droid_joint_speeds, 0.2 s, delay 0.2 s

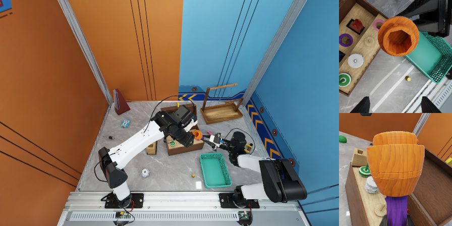R joints 5 80 21 51 -61 -35, 290 -132 166, 40 91 -8, 83 -32 46, 19. L joints -52 98 106 -71 9 -11, 228 -26 251, 15 -45 -88, -69 -68 23, 59. Camera -127 59 879, 65 1 -76, 0 -100 -1

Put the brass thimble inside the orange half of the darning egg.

[0.00, 0.00, 0.00, 0.00, 0.00, 0.00, 1.00, -0.54, 0.33, -0.40, 0.17, -0.18, -1.41, 0.55]
